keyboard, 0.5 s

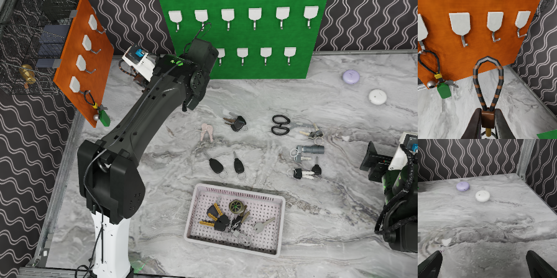R 366 781 343, 22 33 92, 97 4 -25, 90. L -242 627 498, -80 34 49, 49 -9 87, 14. Camera 868, -10 89 45, 99 11 0

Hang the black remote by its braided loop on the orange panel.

L> a34 f20 w9 x4
